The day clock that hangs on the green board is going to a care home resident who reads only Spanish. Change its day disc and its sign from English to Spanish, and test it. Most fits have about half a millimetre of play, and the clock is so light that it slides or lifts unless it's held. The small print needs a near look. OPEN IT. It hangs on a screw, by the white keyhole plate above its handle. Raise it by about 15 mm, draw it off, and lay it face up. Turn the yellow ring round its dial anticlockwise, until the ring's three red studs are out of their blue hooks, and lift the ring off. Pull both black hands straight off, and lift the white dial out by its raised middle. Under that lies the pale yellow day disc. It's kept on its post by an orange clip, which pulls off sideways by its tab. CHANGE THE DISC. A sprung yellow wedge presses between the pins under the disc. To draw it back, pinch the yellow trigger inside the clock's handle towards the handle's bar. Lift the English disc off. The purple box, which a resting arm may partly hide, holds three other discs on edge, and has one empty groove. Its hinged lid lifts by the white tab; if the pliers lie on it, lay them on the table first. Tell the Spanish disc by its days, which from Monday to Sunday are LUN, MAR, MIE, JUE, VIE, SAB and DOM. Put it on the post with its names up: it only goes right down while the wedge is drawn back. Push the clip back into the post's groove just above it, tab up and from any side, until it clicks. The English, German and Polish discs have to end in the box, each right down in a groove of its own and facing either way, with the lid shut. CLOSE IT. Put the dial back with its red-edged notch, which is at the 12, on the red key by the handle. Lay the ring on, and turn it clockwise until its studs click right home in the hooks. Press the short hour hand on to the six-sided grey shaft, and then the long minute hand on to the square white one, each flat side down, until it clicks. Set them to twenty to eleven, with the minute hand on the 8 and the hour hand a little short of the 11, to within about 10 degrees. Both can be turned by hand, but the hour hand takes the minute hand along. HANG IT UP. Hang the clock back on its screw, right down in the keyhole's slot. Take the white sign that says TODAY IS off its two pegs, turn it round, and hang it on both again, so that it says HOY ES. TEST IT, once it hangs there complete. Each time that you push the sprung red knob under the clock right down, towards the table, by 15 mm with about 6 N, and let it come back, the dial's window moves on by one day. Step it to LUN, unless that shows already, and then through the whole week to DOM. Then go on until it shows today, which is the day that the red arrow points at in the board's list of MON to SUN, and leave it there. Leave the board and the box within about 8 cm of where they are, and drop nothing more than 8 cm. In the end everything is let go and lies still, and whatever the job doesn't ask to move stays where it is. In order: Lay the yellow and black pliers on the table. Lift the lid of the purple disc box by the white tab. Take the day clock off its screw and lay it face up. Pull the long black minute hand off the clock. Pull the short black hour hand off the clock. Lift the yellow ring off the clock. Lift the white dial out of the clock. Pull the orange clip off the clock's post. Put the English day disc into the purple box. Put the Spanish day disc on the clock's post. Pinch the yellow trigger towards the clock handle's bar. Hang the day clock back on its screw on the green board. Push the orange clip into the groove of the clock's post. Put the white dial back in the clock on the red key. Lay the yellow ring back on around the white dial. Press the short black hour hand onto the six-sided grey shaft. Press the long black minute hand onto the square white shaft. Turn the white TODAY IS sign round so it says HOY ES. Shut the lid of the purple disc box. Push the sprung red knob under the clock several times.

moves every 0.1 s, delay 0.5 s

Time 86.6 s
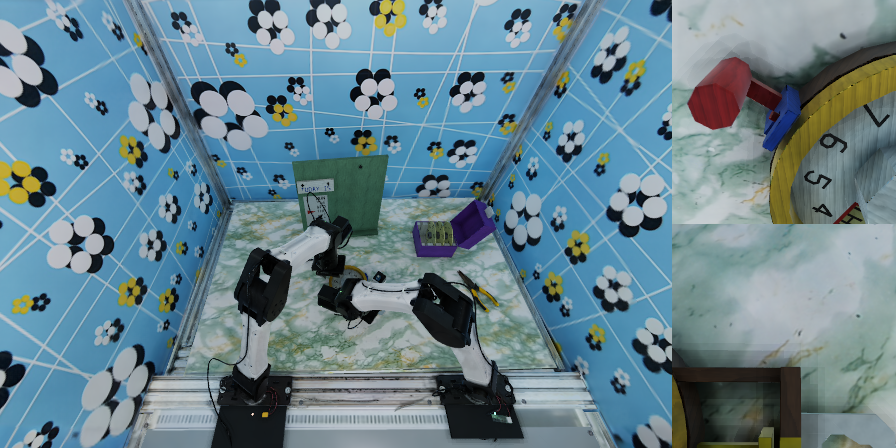C550 R525716348540580545574501433015 L490710365504600503599496486030

R500501498 L500504501
R500501498 L501508502
R500501498 L502511502
R500501498 L502512502
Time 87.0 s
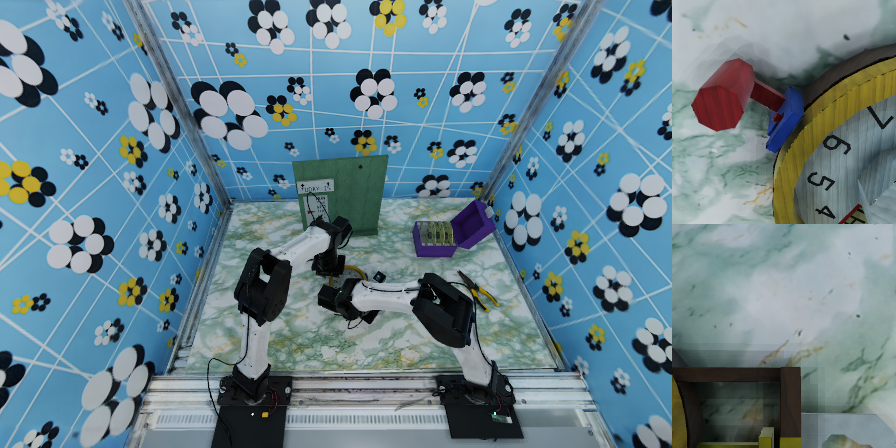C550 R525716348540580545574501433015 L490710365503600504599497486030

R500501498 L502510502
R500501498 L501509501
R500501498 L501509502
R500501498 L501511501
R500501498 L501509501
R500501498 L501507501
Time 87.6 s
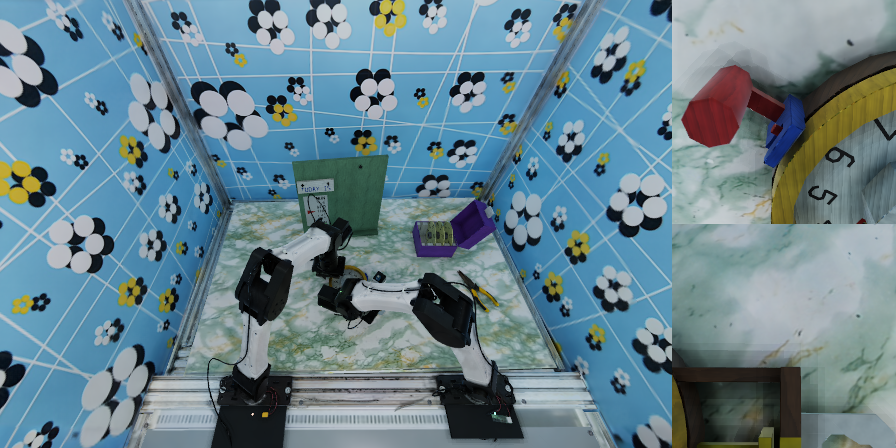C550 R525716348540580545574501433015 L490712366504600504599497486030

R500501498 L501504501
R500501498 L501503501
R500501498 L501503500
R500501498 L500503500
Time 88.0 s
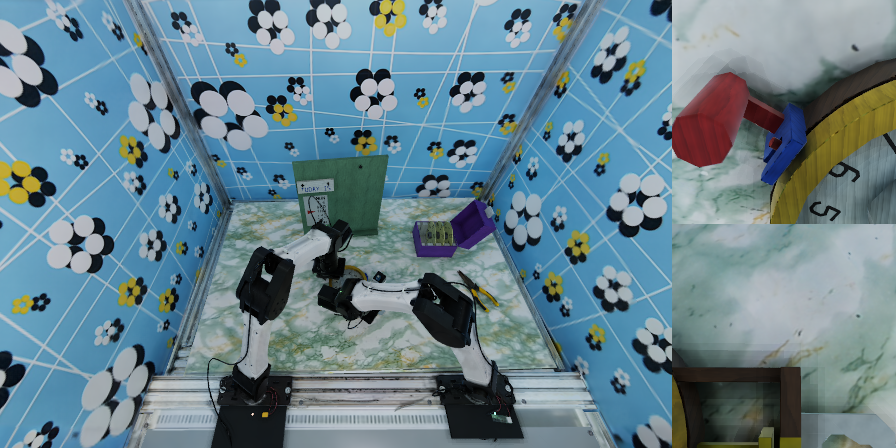C550 R525716348540580545574501433015 L490715366504600504599497486030

R500501498 L500502500
R500501498
R500501498
R500501498
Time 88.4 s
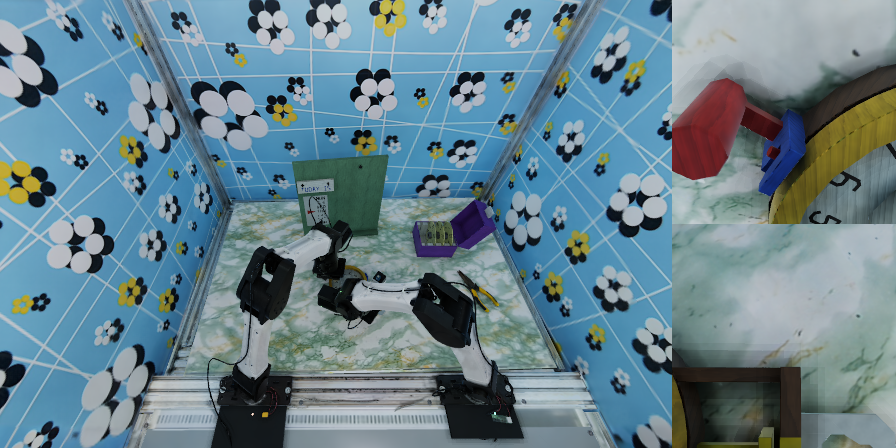C550 R525716348540580545574501433015 L490715366504600504599497486030

R500501498
R500501498 L500500500500500500471
R500501499 L500500500500500500471
R500501498 L500500500500500500489
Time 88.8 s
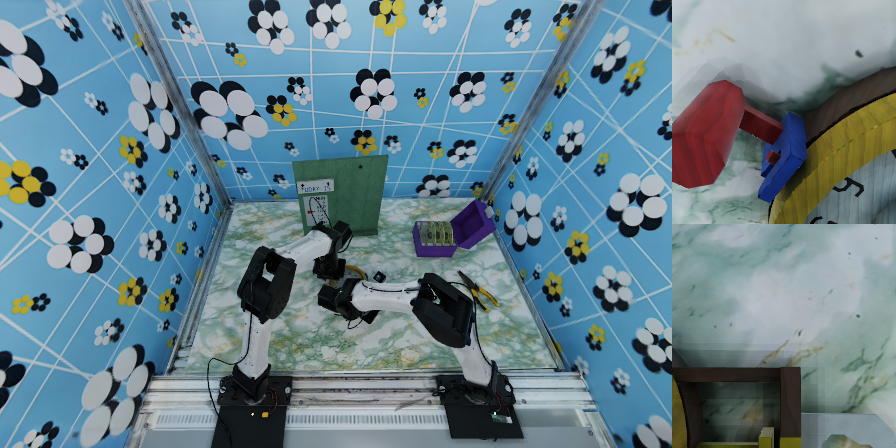C550 R525716348540580545574501433015 L490716366503600504599497486030

R500501498 L501500500500500500492
R500501498 L501500500500500500492
R501501498 L501499500500500500492
R500501498 L500500497500495499492
R500501498 L500500495500490499492
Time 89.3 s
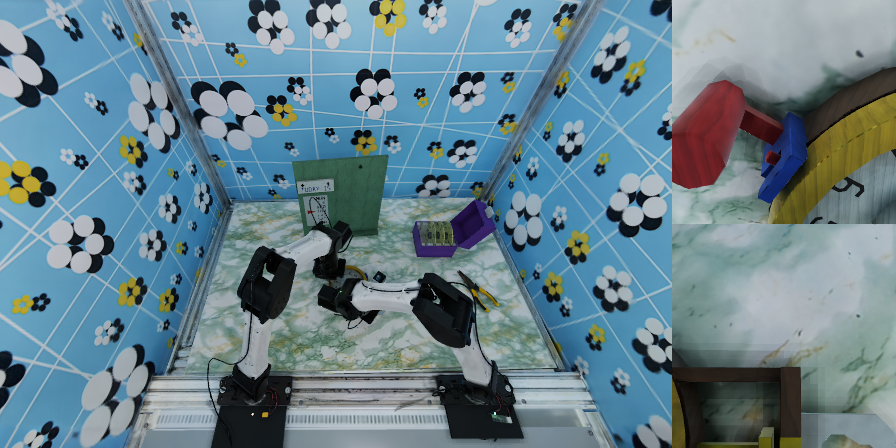C550 R525716348540580545574501433015 L490716366503600504599497486009

R500501498 L500501492500485499492
R500501498 L500501490500481499492
R500501498 L500501489500479499492
R500501498 L500501489499478499492
R500501498 L501501488499478499492
R500501498 L501501488499478499492
R500501498 L501501490500482499492
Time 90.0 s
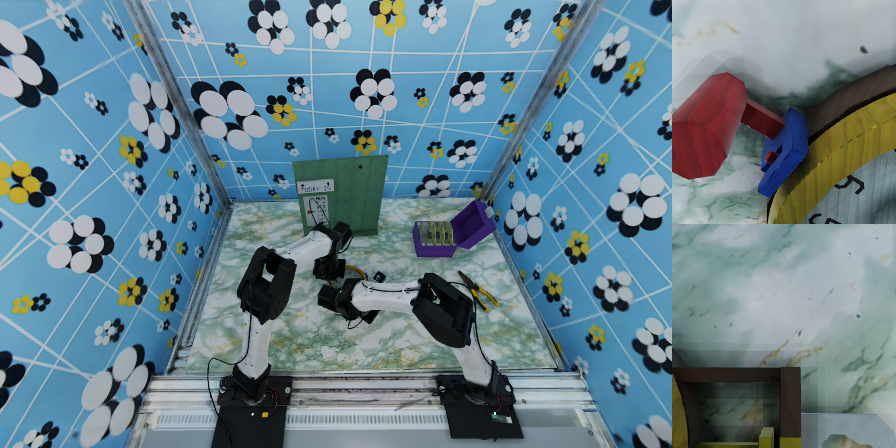C550 R525716348540580545574501433015 L490716365503600504599497489009

R500501498 L501501493500488499492
L501501495500492499492
R500501498 L501500496500494499492
R500501498 L500500496500495499492
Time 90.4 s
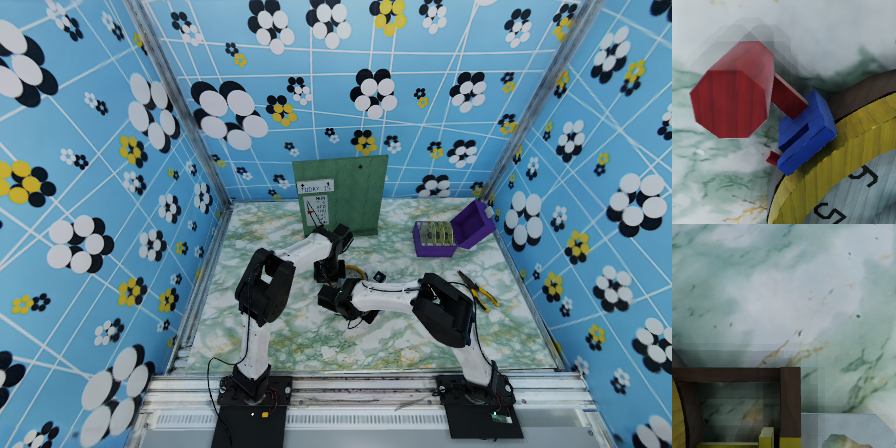C550 R525716348540580545574501433015 L490716363502600505600498507009

R500501498 L501500497500495499492
R500501498 L501500497500495499492
R500501498 L501500497500496499492
R500501498 L501494497500496498492
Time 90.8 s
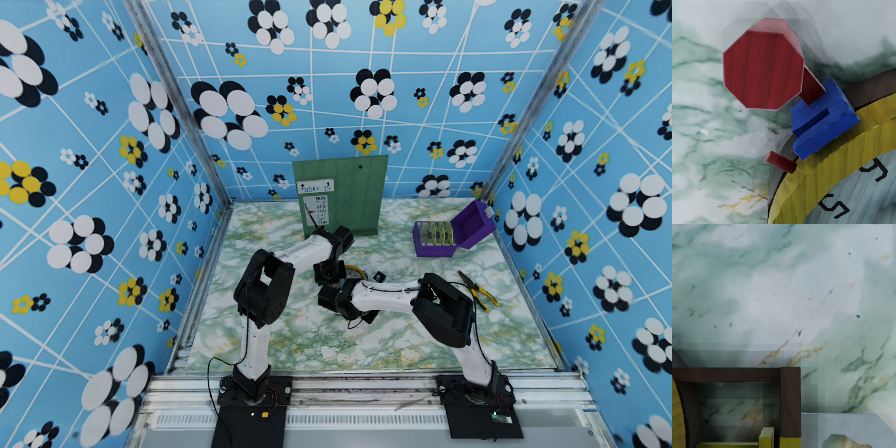C550 R525716348540580545574501433015 L490716362501600505599498516009

R500501498 L500488497500496498492
R500501498 L500483497500496499492
L501477498500496498492
R500501498 L502477499501496498492
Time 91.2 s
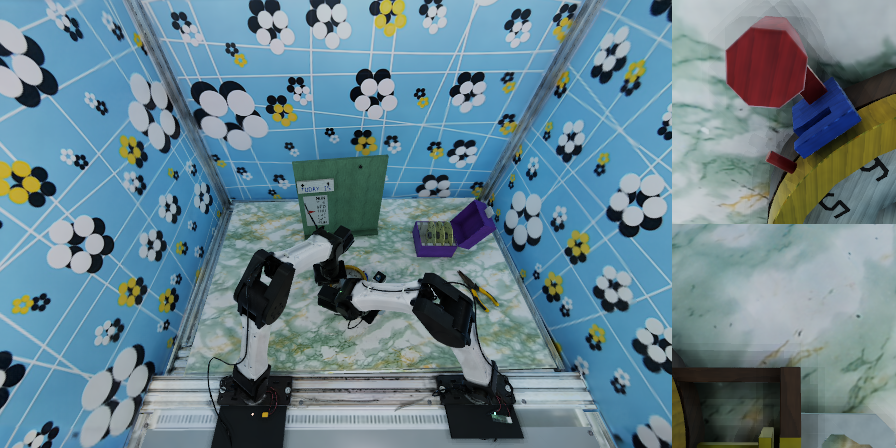C550 R525716348540580545574501433015 L490716361501600505599498517009

L502479500501497498492
R500501498 L502482500502498497492
R500501498 L502483500502498497492
R500501498 L502483501502498497492
R500501498 L502484501502498497492
R500501498 L503485501502499497492
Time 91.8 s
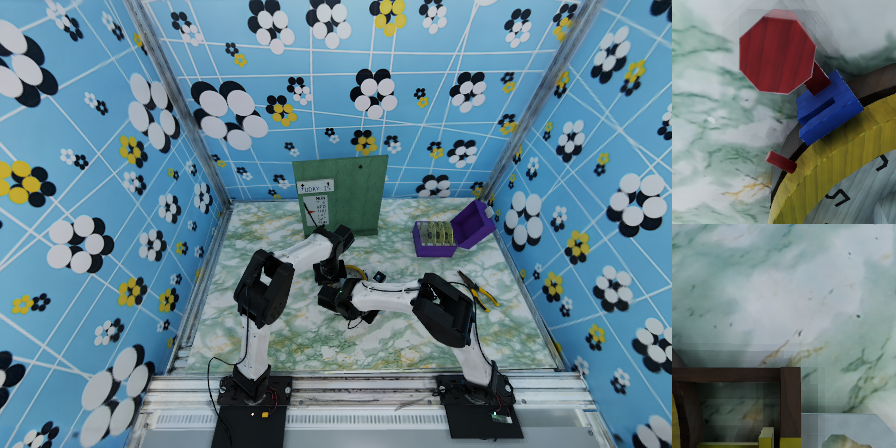C550 R525716348540580545574501433015 L490715361501600504598499519009

L503489501502499498492
R500501498 L502495501
R500501498
R500501498
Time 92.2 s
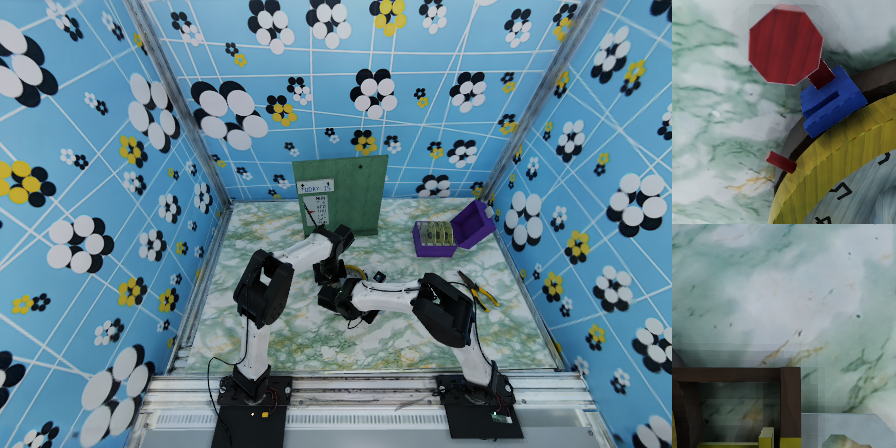C550 R525716348540580545574501433015 L490714361500600503598499519009

R500501498
R500501498
R500501498
R500501498
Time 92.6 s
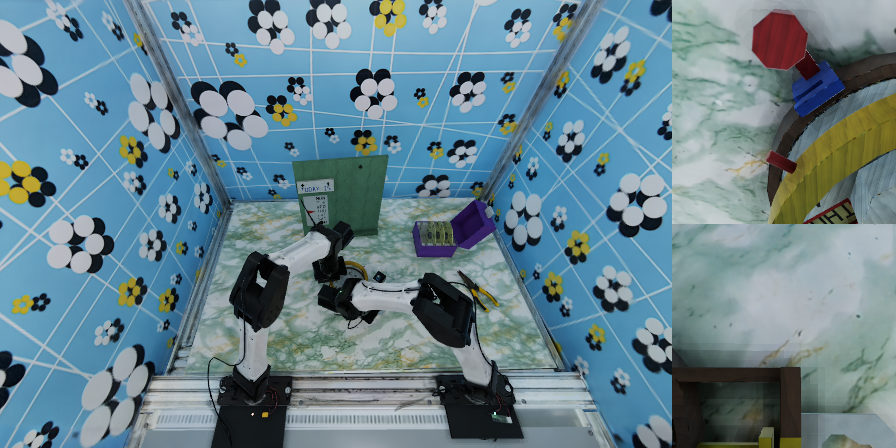C550 R525716348540580545574501433015 L490710361503600506598496521009

R500501498
R500501498
R500501498
R500501498 L500502500
R500501498 L500502500
R500501498
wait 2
R500501498
R500501498
R500501498 L488490506
R500501498 L477479511
L465479506
R500501498 L455484497
L452489486
R500501498 L453493481499502501492
R500501498 L454495483
L454497484
R500501498 L454497485
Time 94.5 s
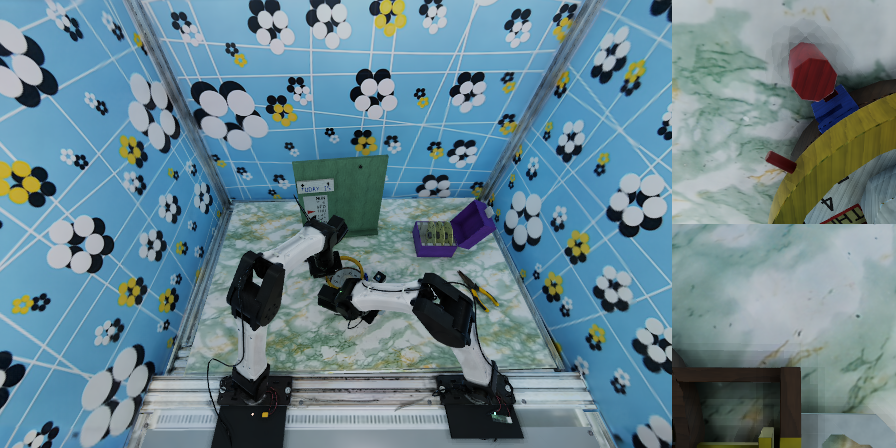C550 R525716348540580545574501433015 L485707364503600506597496523009

R500501498 L454497486501503499492
L455498486501503499492
L456498486501503499492
L457499486501503500492
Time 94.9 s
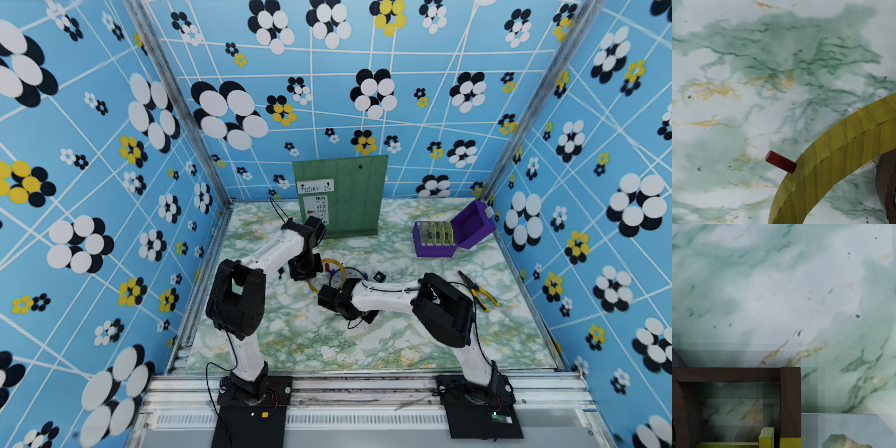C550 R525716348540580545574501433015 L470705360502600505597497524009

L457499486501504500492
L457499486501504500492
L457500485500504500492
L457500484500504500492
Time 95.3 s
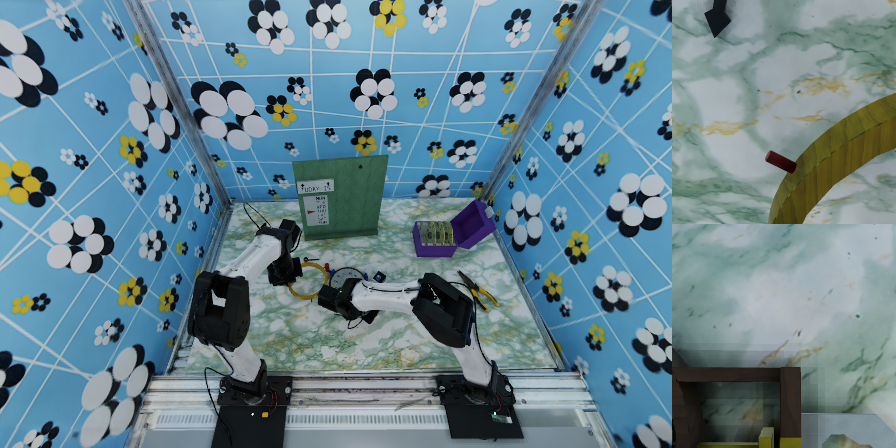C550 R525716348540580545574501433015 L457704356501600504597498526009

L457501484500505500492
L457502483500505500492
L459502483500505500492
L461508484501505500492
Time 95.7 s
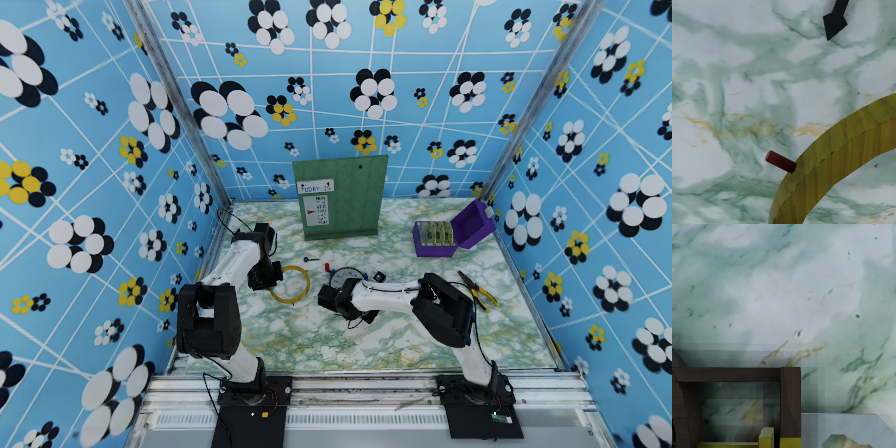C550 R525716348540580545574501433015 L440704352501600505596498528009

L462513485501506500492
R500501498 L464517486501506500492
L466520489501506500492
R500501498 L470523491501505500492
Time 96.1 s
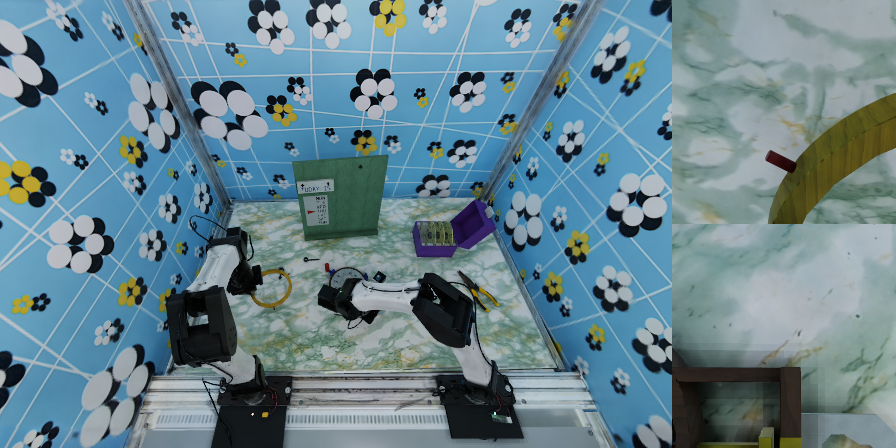C550 R525716348540580545574501433015 L425704348501600504596498529009

L475524492500505499492
L480521493500504499492
L486515496501504500492
L491515497501504499492
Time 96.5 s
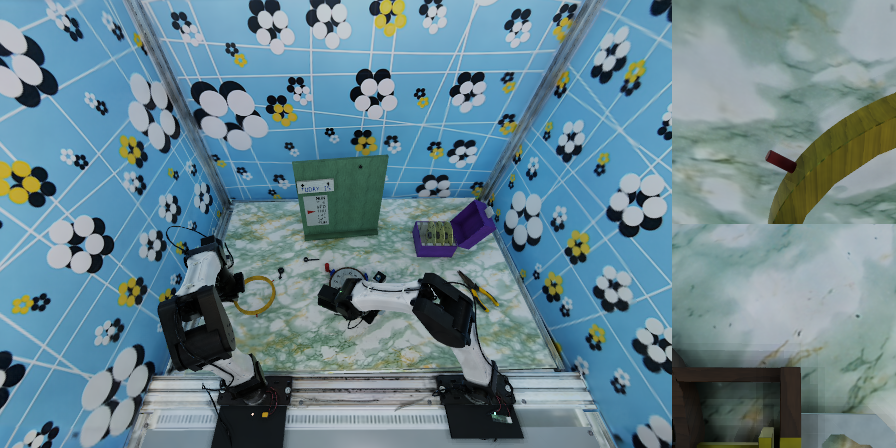C550 R525716348540580545574501433015 L412707344500600504596498529009

L495516496500503499492
L497517496
L499515495
L499514496
